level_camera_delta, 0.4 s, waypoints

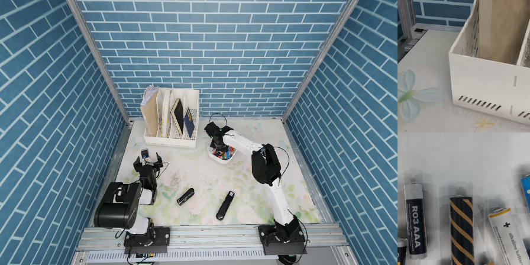R 144 836 570, 18 91 37, 92 -2 -39, 22. L -265 769 462, -29 18 94, 96 3 29, 91. Camera 895, 1 77 64, 100 -1 0

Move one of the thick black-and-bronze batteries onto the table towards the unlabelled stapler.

R505517520502498500499
